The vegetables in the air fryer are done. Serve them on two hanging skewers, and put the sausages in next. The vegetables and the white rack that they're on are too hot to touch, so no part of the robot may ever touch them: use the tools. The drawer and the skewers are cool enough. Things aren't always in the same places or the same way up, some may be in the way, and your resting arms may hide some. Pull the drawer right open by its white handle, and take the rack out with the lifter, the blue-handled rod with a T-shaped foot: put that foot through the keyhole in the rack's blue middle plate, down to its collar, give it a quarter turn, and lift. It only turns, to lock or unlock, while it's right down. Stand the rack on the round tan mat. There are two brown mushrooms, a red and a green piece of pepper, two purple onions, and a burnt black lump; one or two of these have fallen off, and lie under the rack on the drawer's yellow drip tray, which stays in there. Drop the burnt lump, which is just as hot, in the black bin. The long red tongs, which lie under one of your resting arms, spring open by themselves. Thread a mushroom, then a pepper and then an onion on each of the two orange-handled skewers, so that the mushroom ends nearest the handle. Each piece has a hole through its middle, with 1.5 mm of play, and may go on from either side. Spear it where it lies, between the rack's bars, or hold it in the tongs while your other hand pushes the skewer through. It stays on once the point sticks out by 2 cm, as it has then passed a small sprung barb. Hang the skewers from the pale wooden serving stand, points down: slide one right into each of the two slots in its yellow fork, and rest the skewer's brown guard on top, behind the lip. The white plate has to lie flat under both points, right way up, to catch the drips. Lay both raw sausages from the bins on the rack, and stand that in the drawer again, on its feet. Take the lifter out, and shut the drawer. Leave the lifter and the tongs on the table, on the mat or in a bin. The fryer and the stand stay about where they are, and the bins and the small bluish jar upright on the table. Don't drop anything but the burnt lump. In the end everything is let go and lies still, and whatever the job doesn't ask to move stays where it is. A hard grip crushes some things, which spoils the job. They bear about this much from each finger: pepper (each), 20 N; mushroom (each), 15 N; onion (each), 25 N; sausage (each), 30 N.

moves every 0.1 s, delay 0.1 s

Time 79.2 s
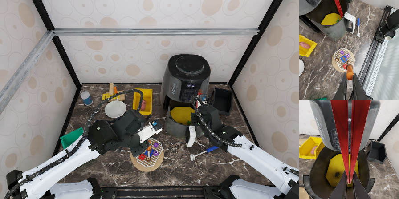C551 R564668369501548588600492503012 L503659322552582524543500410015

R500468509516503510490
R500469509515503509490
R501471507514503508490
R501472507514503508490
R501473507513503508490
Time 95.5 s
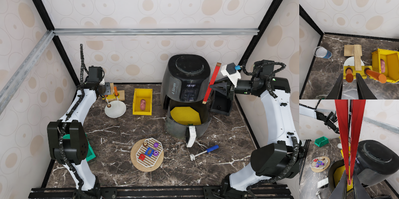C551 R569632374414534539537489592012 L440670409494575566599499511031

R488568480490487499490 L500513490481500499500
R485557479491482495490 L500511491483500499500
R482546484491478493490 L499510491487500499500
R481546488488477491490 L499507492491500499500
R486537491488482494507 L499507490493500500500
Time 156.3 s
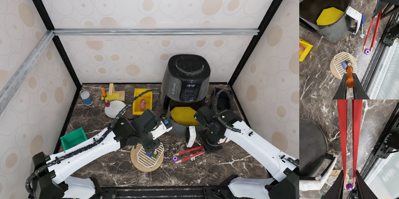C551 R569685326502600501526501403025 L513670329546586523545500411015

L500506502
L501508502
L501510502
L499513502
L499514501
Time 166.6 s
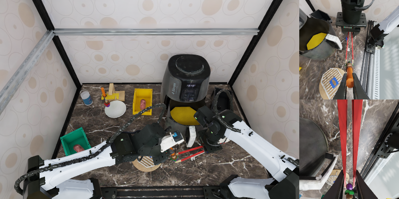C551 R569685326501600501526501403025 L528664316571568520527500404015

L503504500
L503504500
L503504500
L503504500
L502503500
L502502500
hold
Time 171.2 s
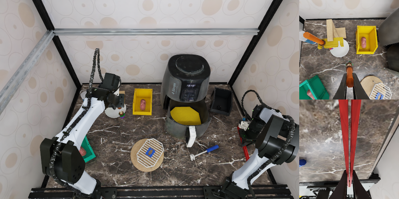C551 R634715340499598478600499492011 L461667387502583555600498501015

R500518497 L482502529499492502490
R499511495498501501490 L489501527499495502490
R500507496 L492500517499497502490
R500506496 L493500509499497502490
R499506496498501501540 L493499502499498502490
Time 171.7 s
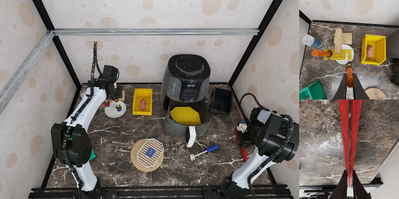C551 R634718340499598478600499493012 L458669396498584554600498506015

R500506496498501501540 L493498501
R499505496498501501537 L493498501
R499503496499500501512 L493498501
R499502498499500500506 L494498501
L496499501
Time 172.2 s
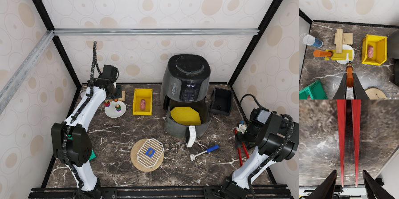C551 R634719339498597476600500492060 L457668397497584555600499507015

L498501500
L499502500
hold
hold
R499500499
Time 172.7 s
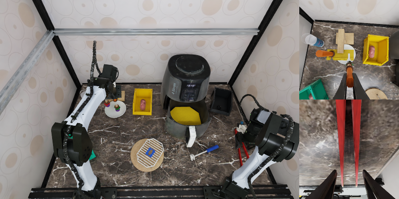C551 R634719339498597476600500492060 L456669397496584554600500508015

R498499497499500501500
R496491495498500502500
R495482492496500502500
R495468493497500502500
R497455497
R501453503502500499500
R503456506505500497500
R501469503504500498500
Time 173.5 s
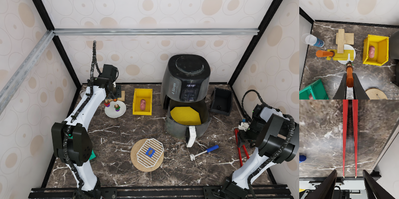C551 R634709339497597475600501492060 L456669397496584554600500508015

R499480500
R499486499
R499487500
R500488501
R500489502
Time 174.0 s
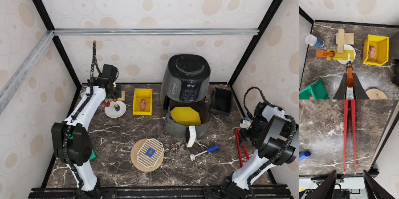C551 R634706339497597475600501492060 L456669397496584554600500508015

R501491503
R500496502
hold
hold
hold
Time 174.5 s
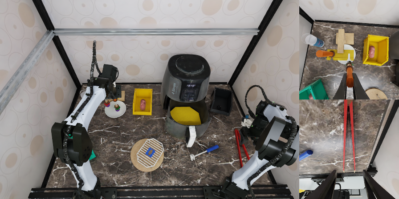C551 R634704339498597476600500492060 L456669397496584554600500508015

L499500505500501499490
L498500510500503499490
L497501514499503499490
L499503514499504500490
L501504512498504500490
L503505510498503500490
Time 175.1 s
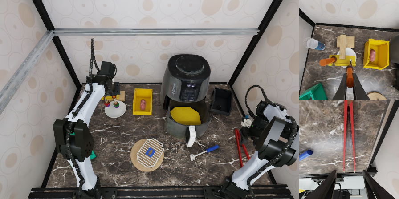C551 R634704339498597476600500492060 L454668403496583555600500508015

L503504511498503499490
L502504511498503500490
L500503512
L500503511
L500503507499502500490
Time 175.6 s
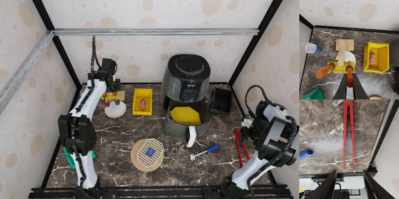C551 R634704339498597476600500492060 L454668409497583555600499507015

L501503504
L501504504
L501507504
L501510503
L501514503
L501514502
L500510501
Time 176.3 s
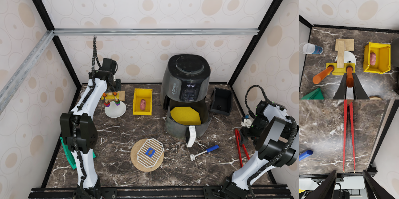C551 R634704339499597477600500492060 L454671409497585553600499507015

L500505501
L500503501
L500501500501502500526
L500501500501502500526
L501502500500501500521
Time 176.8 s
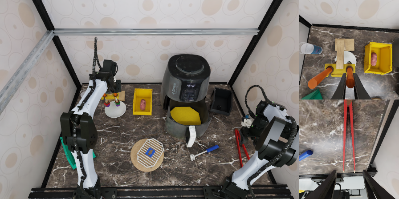C551 R634704339499597477600500492060 L454672410497584554600499507039

L502501497
L503499497
L503499497
L503500497
L502500497
L501500496
L500501495498500500500
L500494487
L500485480496500500500
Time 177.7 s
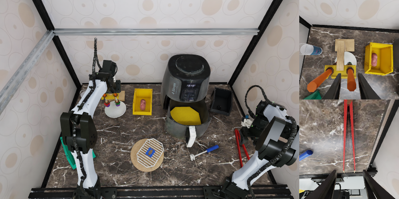C551 R634704339499597477600500492060 L454673409497584554600499506039

L500475473
L500465470499499500500
L503460465502498500500
L505460460504497499500
L518476469503496499500
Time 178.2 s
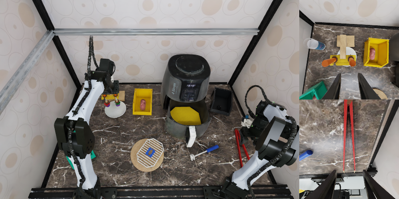C551 R634704339499597477600500492060 L454662399498584554600499505039

L528496482501495500500
L546519501499495500500
L557534512498496500500
L560545524497499500500
L557550533497502501500
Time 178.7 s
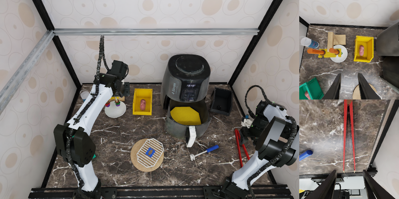C551 R634704339499597477600500492060 L474664395501584554600498502039

L547551541497504501500
L541549545499506500500
L535548546500507500506
L533549544500508499506
L527547534501506499500
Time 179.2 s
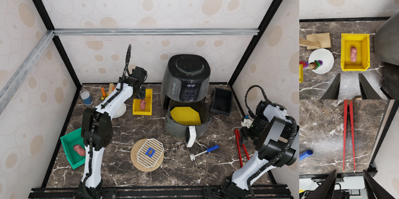C551 R634704339499597477600500492060 L489686410504587549600499494045

L520544524502504499500
L511541510501502500500
L506544501498501501500
L504537499497501501500
L505526500
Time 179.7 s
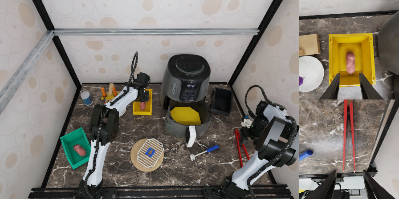C551 R634704339498597476600500492060 L492700413505588548600499491045

L505517502
L504514501
L504515500
L503516499
L503515499
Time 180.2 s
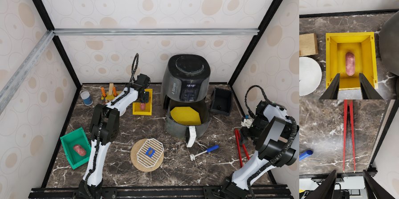C551 R634704339498597476600500492060 L493701414506587548600498491045

L502512498
L501506499
hold
hold
hold
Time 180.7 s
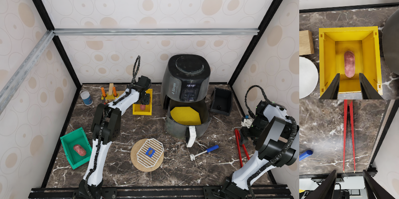C551 R634704339498597476600500492060 L494704413505588547600499491045

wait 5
L501505505501498498500
L503511510502496495500
L503517510502496495500
L502522508501496496500
L500522504500497497500
L500520503500497498500
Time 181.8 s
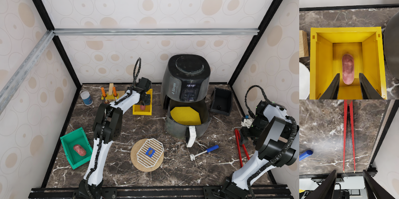C551 R634704339498597476600500492060 L495710416507587548600497492045

L499519501500497498500
L499519501499497498500
L498515500499497499500
L498510499
L497505499
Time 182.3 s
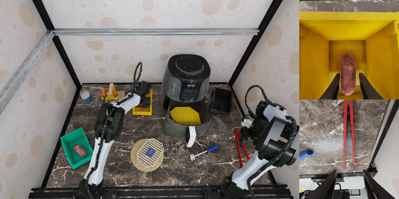C551 R634704339498597476600500492060 L495716416507588548600497492045

L497502499
L498501500499498499495
L498501500499498499495
L498501500499498499495
L498500500
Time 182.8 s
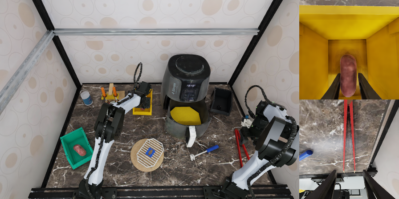C551 R634704339498597476600500492060 L495716415507588548600497492040

L498501500
hold
hold
hold
L500500499500500500495
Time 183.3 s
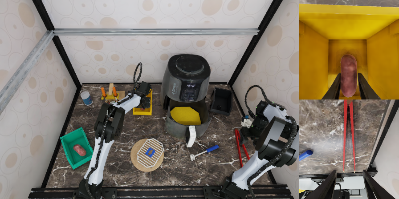C551 R634704339498597476600500492060 L495717415507588547600496494039

L500499499500500500495
L500499499500500500494
hold
hold
hold
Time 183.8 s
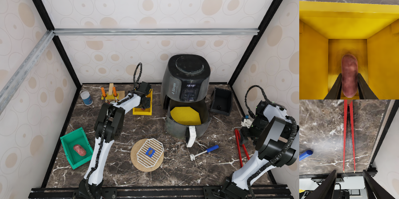C551 R634704339498597476600500492060 L495717415507588547600496494034

L500499500500500500495
L500499500500500500506
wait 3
L499500498
L498501497498500501500
L496491493497500501500
L495480488496500502500
L494463485496500502500
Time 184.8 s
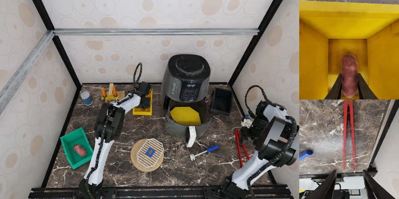C551 R634704339498597476600500492060 L495717415506589546600496494033

L494447484497501502500
L496430488500504500500
L501417495505507498500
L508423492506518498500
L513437484505528500500
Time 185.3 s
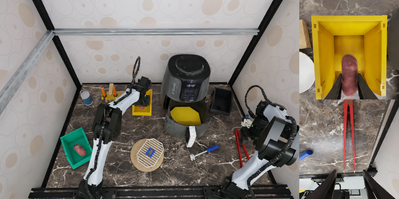C551 R634704339498597476600500492060 L494702410507591541599497489033

L515456473502538503500
L516467466500544504500
L515473462500547505500
L516475459500548504500
L518475456501549503500
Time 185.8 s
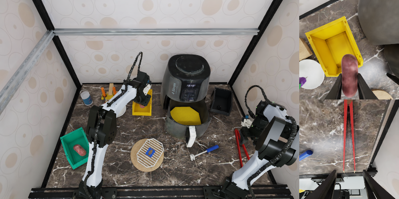C551 R634704339498597476600500492060 L497693400520593531584499446033

L520475454502550501500
L520477450503550499500
L520479449503550498500
L519481447504549496500
L519482447504548495500
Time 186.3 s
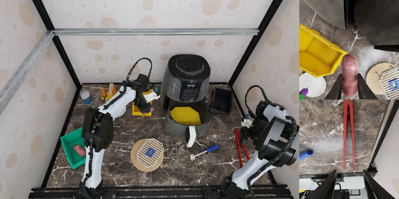C551 R634704339498597476600500492060 L503690383532594513543498410033

L518485443504548494500
L518485441504548492500
L517487437503548491500
L516488435502548490500
L515490436502547490500
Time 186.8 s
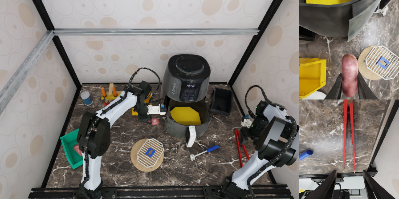C551 R634704339498597476600500492060 L508690363538592494490497401033

L515491436502546490500
L514495444502539490500
L514499453502533490500
L508508467500521493500
L504515478498511495500
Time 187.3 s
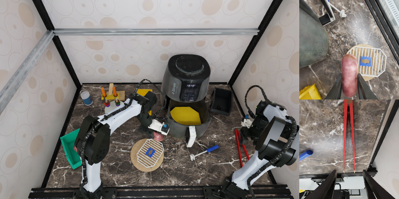C551 R634704339498597476600500492060 L512694344537590476448499414033

L503509487499506495500
L504501492500504495500
L506494494500503495500
L505493493500503495500
L504493492499503495500
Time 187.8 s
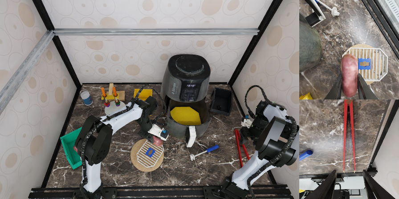C551 R634704339498597476600500492060 L511698343536590476446499416033

L504493492499503496500
L503493492499503496500
L503493494500502497500
L501494496
L501497498
